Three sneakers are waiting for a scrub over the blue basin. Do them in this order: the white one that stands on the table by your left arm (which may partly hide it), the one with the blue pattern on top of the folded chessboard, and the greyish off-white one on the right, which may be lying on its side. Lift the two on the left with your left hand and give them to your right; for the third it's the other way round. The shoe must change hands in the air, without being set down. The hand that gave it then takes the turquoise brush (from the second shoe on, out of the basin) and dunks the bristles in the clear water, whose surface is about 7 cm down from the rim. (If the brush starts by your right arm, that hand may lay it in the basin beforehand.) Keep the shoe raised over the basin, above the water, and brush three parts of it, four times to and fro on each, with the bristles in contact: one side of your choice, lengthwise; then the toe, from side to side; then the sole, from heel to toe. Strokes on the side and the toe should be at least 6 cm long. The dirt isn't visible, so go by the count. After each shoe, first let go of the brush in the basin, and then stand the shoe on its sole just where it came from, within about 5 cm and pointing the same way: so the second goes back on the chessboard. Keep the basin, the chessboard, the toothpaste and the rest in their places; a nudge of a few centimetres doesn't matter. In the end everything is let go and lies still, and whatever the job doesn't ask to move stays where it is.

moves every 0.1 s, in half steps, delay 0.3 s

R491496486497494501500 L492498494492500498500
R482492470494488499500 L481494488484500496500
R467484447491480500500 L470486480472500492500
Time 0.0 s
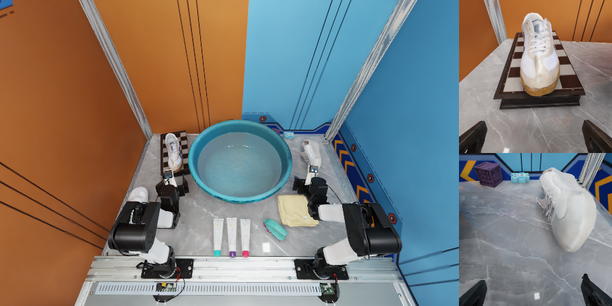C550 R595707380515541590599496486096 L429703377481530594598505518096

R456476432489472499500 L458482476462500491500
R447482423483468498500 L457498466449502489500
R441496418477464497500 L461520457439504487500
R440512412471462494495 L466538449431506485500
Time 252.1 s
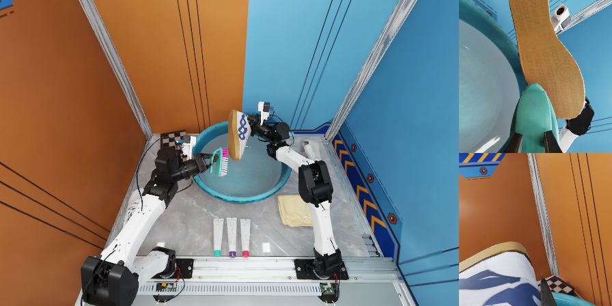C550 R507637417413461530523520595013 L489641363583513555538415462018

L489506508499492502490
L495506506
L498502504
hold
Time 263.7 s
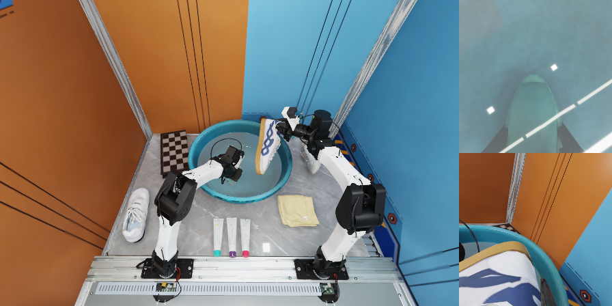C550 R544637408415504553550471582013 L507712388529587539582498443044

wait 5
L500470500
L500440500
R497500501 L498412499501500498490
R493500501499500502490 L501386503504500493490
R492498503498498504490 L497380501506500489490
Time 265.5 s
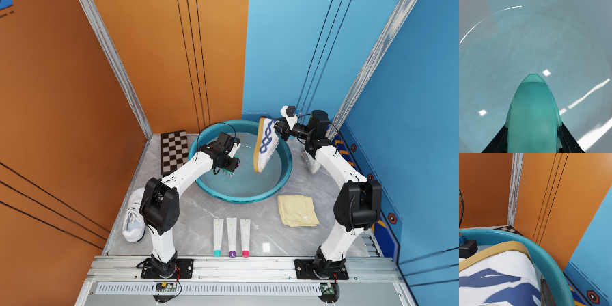C550 R541639411415503552550479584013 L502683384540581542582488445044

R453482500499484520490 L485430477501494458490
R451482499499484520490 L489416478504494453490
R461480498501486516490 L496432482503498459490
R458480499500486518490 L493428483504498457490
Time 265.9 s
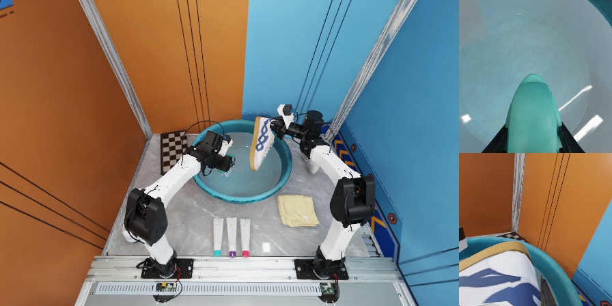C550 R536639412413498549548486586013 L498675379550576542582475448044

R458478499501486521490 L493426483505498455490
R452480502500484522490 L486424475503496450490
R450484501497484523490 L484412474505496446490
R449484503496484525490 L485404472506498445490
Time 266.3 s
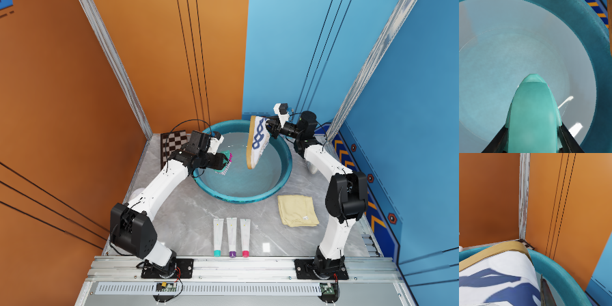C550 R531638414410492544544492589013 L494666375561565545577461450044

R452482502496484525490 L487404473507498443490
R449478503495484527490 L486404470507500443490
R447480502494484529490 L485404468506500440490
R446482504493484530490 L490400468507500438490
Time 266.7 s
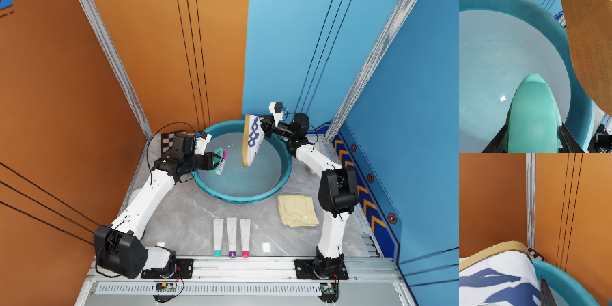C550 R523639415408484537537500593013 L488654369572549549569444454044

R446484504492486532490 L492398467508500437490
R450488506492490532490 L519408472509500439490
R454488506492494532490 L537418481508500446490
R471484508495500527490 L538436492508502459490
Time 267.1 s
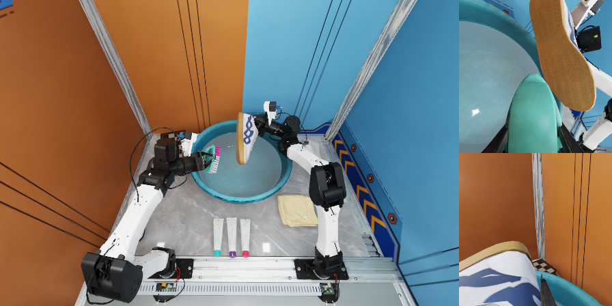C550 R514639416408474528527508596013 L484643363580527553553427457044

R487480507496504521490 L537454506509500473490
R500478509499508515490 L532468517508496484490
R506478510500510513490 L530480520509496491490
R505484512499510511490 L524484519508496493490
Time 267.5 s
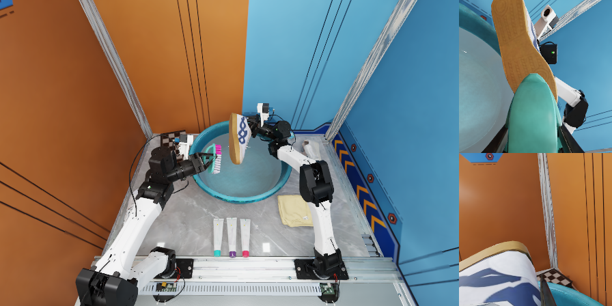C550 R507640416409466523520513597013 L489636358585510552536418456044

R504490513497510510490 L518492523507494495490
R503494515496510507490 L517496524505494496490
R502496514496508507490 L520496522505496496490
R502498510497506505490 L522496523504496497490
